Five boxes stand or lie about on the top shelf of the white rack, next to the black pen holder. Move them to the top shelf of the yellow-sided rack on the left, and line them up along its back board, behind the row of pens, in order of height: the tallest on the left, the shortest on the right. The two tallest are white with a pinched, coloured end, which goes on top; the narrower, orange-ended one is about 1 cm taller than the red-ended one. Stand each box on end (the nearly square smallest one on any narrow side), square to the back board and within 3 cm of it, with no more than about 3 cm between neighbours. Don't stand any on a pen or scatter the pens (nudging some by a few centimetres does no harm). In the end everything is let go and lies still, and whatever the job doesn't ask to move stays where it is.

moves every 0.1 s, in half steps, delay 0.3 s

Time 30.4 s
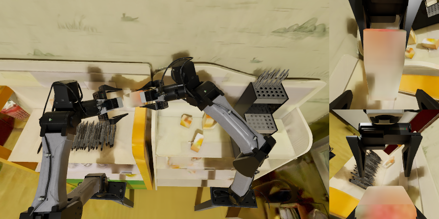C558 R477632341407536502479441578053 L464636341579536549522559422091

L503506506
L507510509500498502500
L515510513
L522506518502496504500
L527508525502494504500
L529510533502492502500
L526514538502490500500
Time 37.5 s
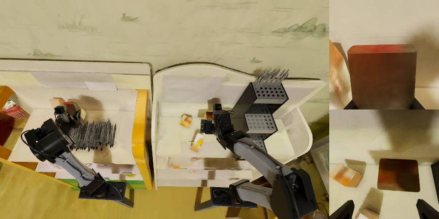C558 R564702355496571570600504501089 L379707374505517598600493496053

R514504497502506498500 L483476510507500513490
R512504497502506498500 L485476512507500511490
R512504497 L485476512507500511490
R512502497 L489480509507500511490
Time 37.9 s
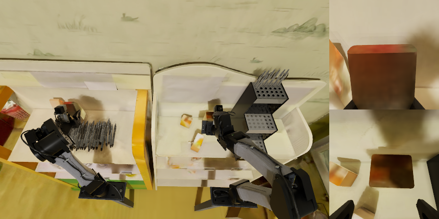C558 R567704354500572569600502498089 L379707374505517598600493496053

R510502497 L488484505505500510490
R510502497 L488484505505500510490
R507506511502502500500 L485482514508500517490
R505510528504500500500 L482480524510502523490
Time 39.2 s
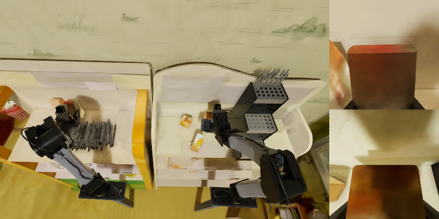C558 R569713362502573568600501495089 L376710378504516599600499496053

R495490515504496502460 L493490509505500514522
R495490515504496502460 L495488509505500512519
R495490515504496500460 L499490506503500510500
R495490515504496500490 L508486477502504504500
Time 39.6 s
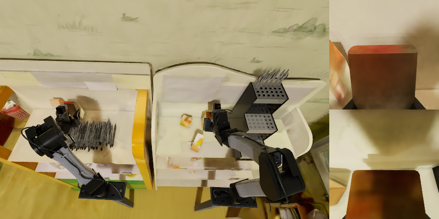C558 R569713363502572569600502495060 L376710378504514599600501496064

R495490515504496502490 L515480446504506500500
R485470495501496508490 L519472428500496484500
R476448476497498514490 L512456422499486472500
R457424454501498530490 L536438440498478456511
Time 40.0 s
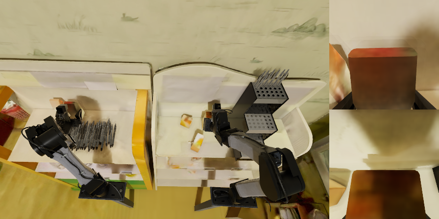C558 R569713363502572569600502495060 L377710377504514599600501495074

R442404440508500543490 L560438454494476440511
R420376448526498560490 L585442467493478430512
R409368453535498569490 L600446478493482426508
R409376453533498571490 L609448485493486428500
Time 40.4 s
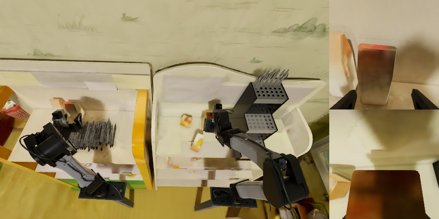C558 R567708359498573569600508495060 L381703366499514599599487502081

R411382455532498573490 L609450487493490430500
R408372465532496575490 L609454489493494432500
R407360471532494579490 L607460487491498435500
R402348484528490582490 L609464485489500435500
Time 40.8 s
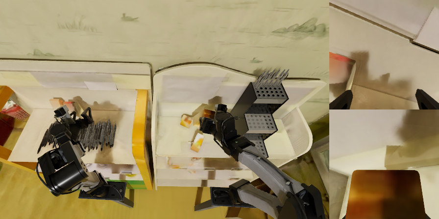C558 R555690352480559578594534499060 L398690364501510599593463503091

R401336492527488584490 L609462483490500437500
R399318510523490586490 L606452479488500441500
R392300523523490590490 L598438478490500443500
R383304518519490593490 L587418469490498445500
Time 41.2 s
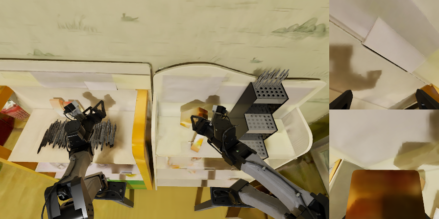C558 R539675346458538583575565508060 L424674363512504599576435493091

R382316504515490593490 L580412460490498445500
R378342488511486589490 L573406444490500445500
R384360484509488586490 L568406435490500445500
R398392484505490574490 L559416426491504447500
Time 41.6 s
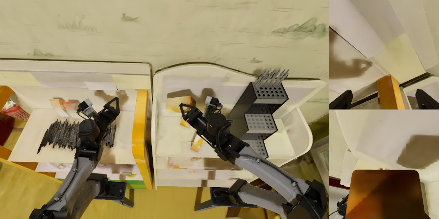C558 R521655349444517581547587514060 L446663359523500597553416488091

R410416485504490564490 L552426422491508449500
R429438489503492550490 L539452428491508455500
R441450490502492538490 L536466434494510460500
R467444493505496530490 L530488457493510475500
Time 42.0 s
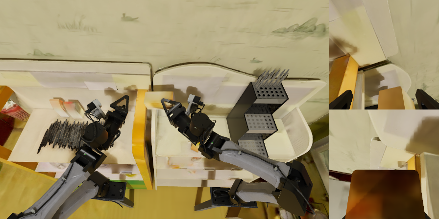C558 R499646346435501576517598513060 L465646347535493594525405484091

R485436493509498525490 L530500477495508486500
R498430496510500523490 L511502493497502492500
R500432496512500521490
R500436496512500519490
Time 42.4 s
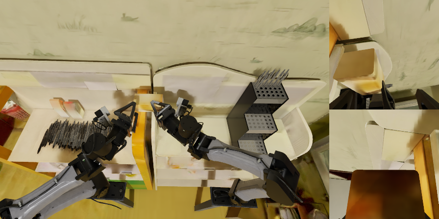C558 R490649346432498573507599509060 L475641335545489589504401485091

R499438494512500517490
R500440496510500517490
R500442496510500517490
R500440496510500517490
